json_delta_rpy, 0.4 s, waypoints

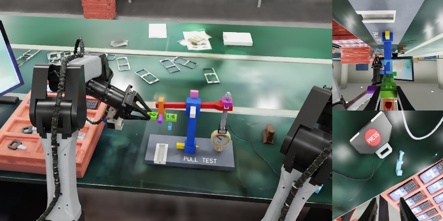R 285 -402 89, 0 -8 -100, -54 -84 7, 34. L 387 79 161, -1 -86 -51, 100 -1 0, 24. Camera -262 -45 730, 76 8 -64, 10 -99 0

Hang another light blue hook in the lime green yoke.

{"right": {"position": {"x": -8.4, "y": -15.3, "z": -14.6}, "rotation": {"roll": 4.7, "pitch": 2.7, "yaw": -2.7}}, "left": {"position": {"x": -0.1, "y": 0.0, "z": 0.1}, "rotation": {"roll": 0.0, "pitch": 0.1, "yaw": 0.0}, "grip": 0.00}}
